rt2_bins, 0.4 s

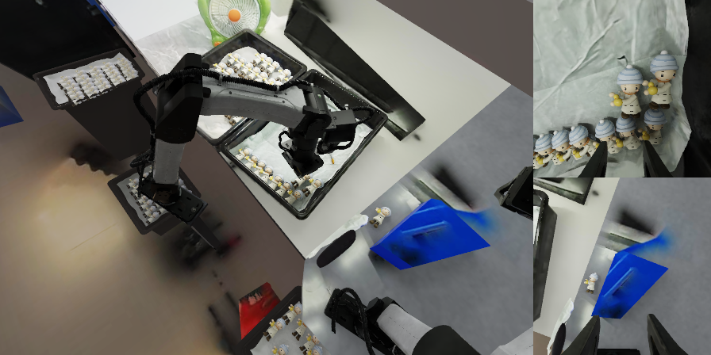R 272 -352 314, 46 1 -89, 0 -100 -1, 42. L 237 22 90, -2 -1 -100, -46 -89 2, 32. Camera -84 -76 715, 37 23 -90, 53 -85 0

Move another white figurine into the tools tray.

0 128 128 128 128 128 128 141 123 129 109 132 132 122 170
